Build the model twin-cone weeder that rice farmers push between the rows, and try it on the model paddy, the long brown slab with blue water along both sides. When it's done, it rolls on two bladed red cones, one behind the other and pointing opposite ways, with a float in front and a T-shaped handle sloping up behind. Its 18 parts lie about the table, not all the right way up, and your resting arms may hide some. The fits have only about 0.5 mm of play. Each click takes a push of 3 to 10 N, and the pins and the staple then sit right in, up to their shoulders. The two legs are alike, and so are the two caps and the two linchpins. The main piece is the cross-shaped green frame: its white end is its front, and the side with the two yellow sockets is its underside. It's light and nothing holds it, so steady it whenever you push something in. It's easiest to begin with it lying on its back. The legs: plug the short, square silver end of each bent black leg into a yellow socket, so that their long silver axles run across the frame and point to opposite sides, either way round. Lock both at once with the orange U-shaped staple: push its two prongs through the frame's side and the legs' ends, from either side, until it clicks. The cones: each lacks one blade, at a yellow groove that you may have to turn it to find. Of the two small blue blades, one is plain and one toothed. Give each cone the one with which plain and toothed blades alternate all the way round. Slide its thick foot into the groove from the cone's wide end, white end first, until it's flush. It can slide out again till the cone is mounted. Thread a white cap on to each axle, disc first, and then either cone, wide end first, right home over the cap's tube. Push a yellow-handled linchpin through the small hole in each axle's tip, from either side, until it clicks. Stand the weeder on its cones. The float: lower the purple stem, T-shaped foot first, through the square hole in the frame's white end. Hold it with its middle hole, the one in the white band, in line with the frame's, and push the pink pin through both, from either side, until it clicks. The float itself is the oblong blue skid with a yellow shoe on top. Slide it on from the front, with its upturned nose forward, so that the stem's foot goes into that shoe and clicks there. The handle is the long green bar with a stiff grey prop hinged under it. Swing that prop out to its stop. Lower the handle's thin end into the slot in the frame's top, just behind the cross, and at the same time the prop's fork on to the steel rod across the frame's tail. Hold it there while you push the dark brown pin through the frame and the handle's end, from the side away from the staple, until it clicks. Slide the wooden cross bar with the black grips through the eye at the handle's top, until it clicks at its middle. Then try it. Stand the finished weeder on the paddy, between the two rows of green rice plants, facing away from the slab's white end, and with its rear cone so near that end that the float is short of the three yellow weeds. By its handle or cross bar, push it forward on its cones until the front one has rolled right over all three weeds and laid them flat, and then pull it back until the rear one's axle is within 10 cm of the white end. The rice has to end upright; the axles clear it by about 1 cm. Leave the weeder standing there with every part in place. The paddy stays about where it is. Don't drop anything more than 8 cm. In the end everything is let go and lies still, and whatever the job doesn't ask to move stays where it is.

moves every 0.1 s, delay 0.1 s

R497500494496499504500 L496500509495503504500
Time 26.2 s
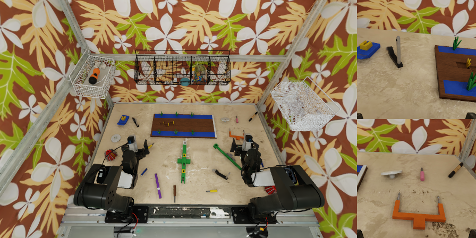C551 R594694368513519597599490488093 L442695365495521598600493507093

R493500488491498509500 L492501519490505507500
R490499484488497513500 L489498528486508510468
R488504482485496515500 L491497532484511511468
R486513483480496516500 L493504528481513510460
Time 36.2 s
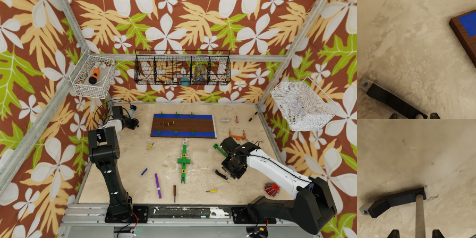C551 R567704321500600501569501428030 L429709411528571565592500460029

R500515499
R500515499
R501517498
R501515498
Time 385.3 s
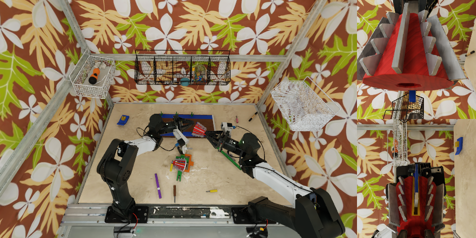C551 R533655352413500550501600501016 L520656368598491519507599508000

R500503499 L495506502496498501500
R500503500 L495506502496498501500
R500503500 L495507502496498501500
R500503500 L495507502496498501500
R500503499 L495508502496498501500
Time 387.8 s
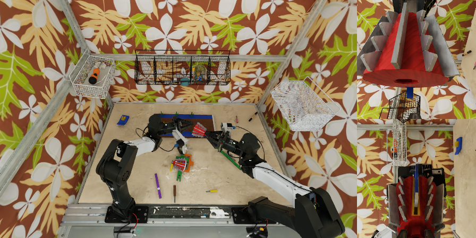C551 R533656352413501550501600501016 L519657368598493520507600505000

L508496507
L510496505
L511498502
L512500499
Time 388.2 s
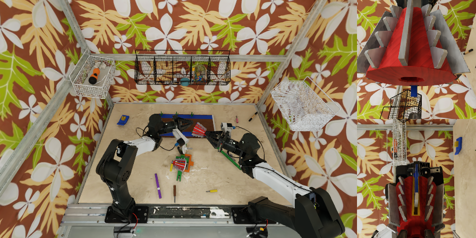C551 R533656352413501550501600500016 L520656369598492521507600505000

L512500498
L511500497
L510500497
L510500496
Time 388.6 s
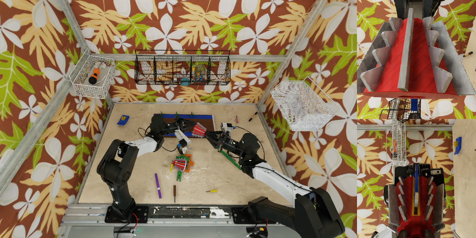C551 R533656352413501550501600500016 L523656367598492520507600504000

L509500495
L507500496
L505500497
L503501499
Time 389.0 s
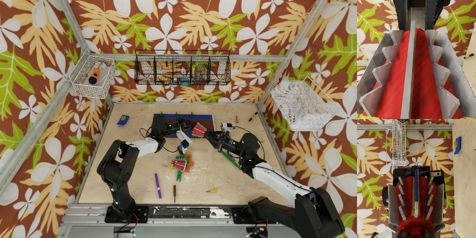C551 R533656352413501550501600500016 L524656366598492520507600504000

L503502499
L503502499
L503502499
L503502499
L503502499
L503502499
L503502499
L502502499
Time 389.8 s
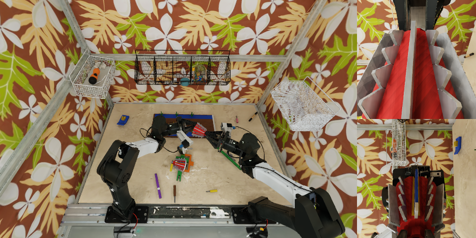C551 R533656352413501550501600500016 L525656367597492522507600505000

L502501499
L502501498
L502501498
L502501498
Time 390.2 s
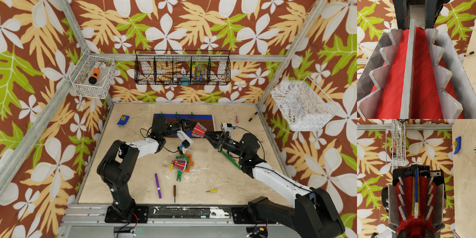C551 R533656352413501550501600500016 L525656367597492522507600505000

L501501498
L501501498
L501501498
L501501498
L501501498
L501501498
L501501498
L501501498
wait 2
L499500500
L498500502500499500500
L493500506
L489500510
L481500519
L473500527
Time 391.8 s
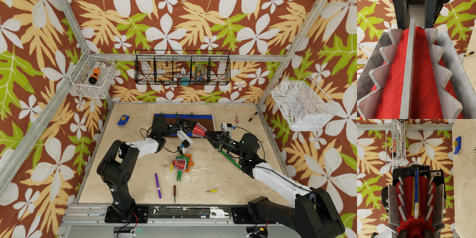C551 R533656352413501550501600500016 L524656367597492522507600505000

L471502530497499501500
L474505527494499501500
L481513514486499504500
L486518505480498505500
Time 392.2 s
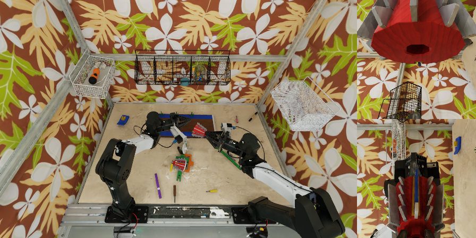C551 R533656352413501550501600500016 L515656374597495524505600502000

L487521500476496507500
L485518496475495507500
L483520496473493508540
L482524498472492509540
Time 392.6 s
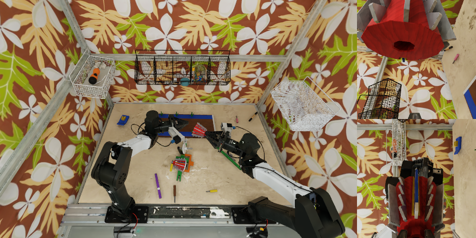C551 R533656352413501550501600500016 L513660371597506525498598482014

L482528498471492510530
L481530497470492510505
L481528496471492510500
L482524496472492510500
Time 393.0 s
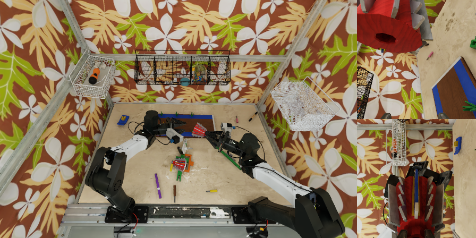C551 R533656352413501550501600500016 L509668368594523526490589456043

L483520497473492509500
L483517498474492509500
L482516497475492509500
L482516496474492510500
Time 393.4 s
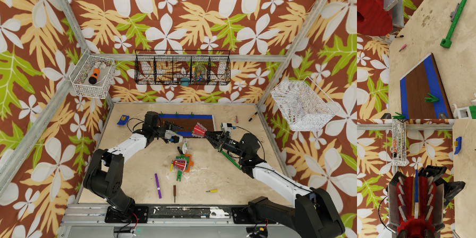C551 R533656352413501550501600500016 L506676365589539523485574434043

L482516495474493510500
L482516495474493510500
L482520494473493510500
L482525493472494511500
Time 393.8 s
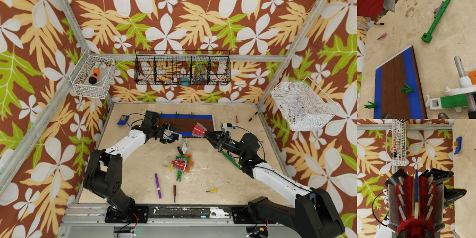C551 R533656352413501550501600500016 L502678362584551517482557419043

L483528493471494511500
L482527492471494511500
L486519495479495508500
L486517495480495507500
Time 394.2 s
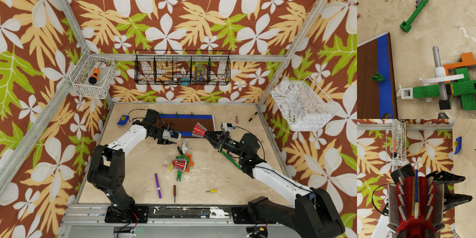C551 R533656352413501550501600500016 L498685360578562506481533408043

L487515496481496507500
L488515498482496507500
L490512500486496505500
L491511498487496504500
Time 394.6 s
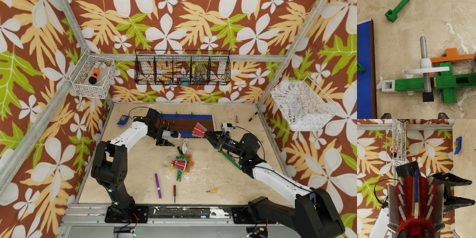C551 R533656352413501550501600500016 L496688357574568498480519404043

L491509500488496504500
L491510501487496504500
L490510502487497505500
L490511500487497504500
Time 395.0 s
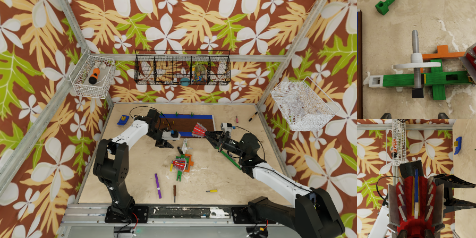C551 R533656352413501550501600500016 L495690356571570493481509402043

L492508501490497503500
L493506501493497502500
L495504503495498501500
L495503505496498501500
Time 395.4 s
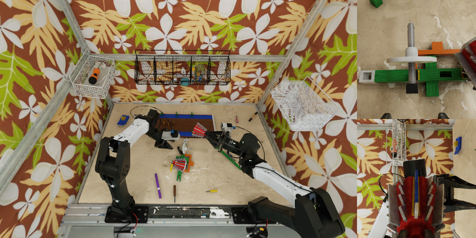C551 R533656352413501550501600500016 L494691355570571490482504402043

L496503506497498500500
L496503506497498500500
L496504506497498500500
L496504506497498500500
L496503506497498500500
L496504506497498500500
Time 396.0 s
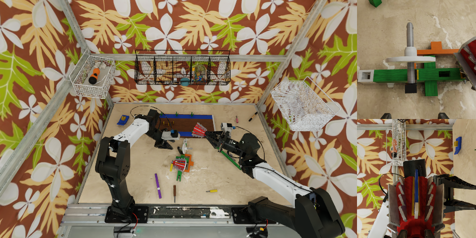C551 R533656352413501550501600500016 L494692356569571489482503402043

L497503505498498500500
L498501503
L498501503
L498501503
L498501503
L498501503
L499501503
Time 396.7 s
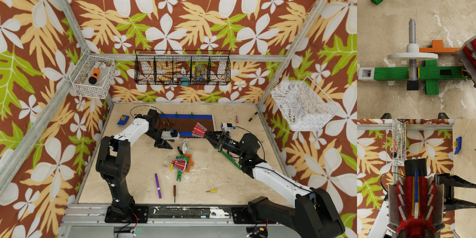C551 R533656352413501550501600500016 L493692356569571489483502402043

L499501503
hold
hold
hold
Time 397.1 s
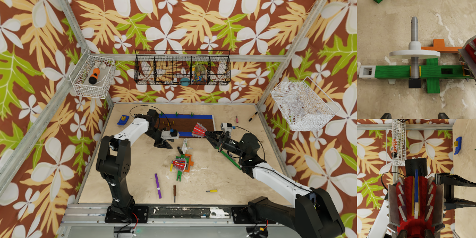C551 R533656352413501550501600500016 L493692357569571490483502401043

hold
hold
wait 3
R501504500504500495490 L507508499
R502508500508499490490 L514517498
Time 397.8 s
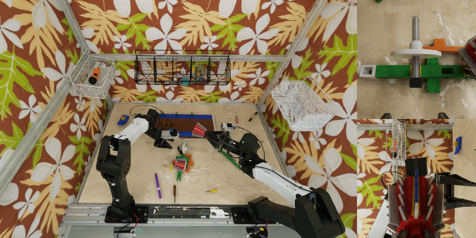C551 R533656352413501549502600501016 L493692357569571489484501401043

R503512500512497486490 L519526497
R504515499514496484490 L522532495
R503515499515495483490 L520529496
R502516498516494482490 L517523499
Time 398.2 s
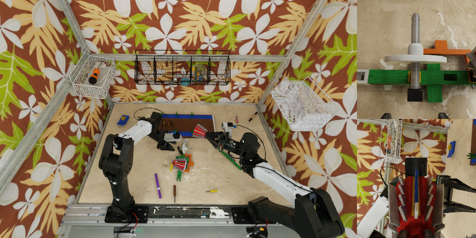C551 R534659352413505548513598513016 L498700355569571488484499401043

R502517498516493482490 L512515501
R502518498515493482490 L509511500
R502520498515493483490 L505509499501500500460
R502522498514492483490 L503508497501501501460
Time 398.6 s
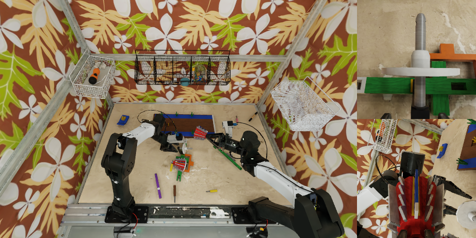C551 R535662352411511545527591530016 L500702357570570490485500401022

R502523498514492484490 L502508496500501501478
R502521498514491484490 L502508497501501501487
R502520498514490485490 L502509497501501501487
R502519498515490486490 L502510497501501501487
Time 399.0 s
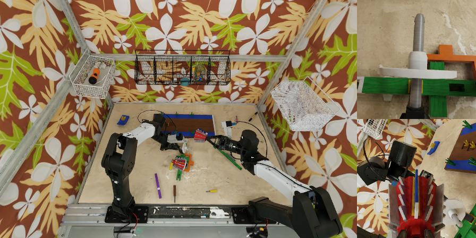C551 R536666352411517541536581546016 L501702356570570489485500401013

R503521497516489486490 L502510497
R503523495516488485490 L502510497
R503523495517487485490 L502510497
R503523495518486486490 L502510497
